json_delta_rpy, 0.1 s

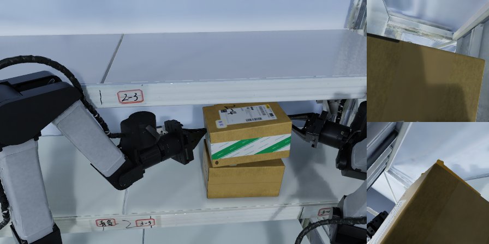R 268 -253 204, 62 78 4, 52 -38 -76, 0. L 268 -40 177, 55 -84 0, 22 14 97, 0. Camera -346 50 573, 86 -6 -51, -7 -100 0

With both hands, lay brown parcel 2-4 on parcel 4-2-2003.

{"right": {"position": {"x": -0.2, "y": -0.6, "z": -0.8}, "rotation": {"roll": -0.4, "pitch": -0.1, "yaw": 0.0}}, "left": {"position": {"x": 0.2, "y": -0.3, "z": -1.2}, "rotation": {"roll": 0.1, "pitch": -0.2, "yaw": 0.5}}}
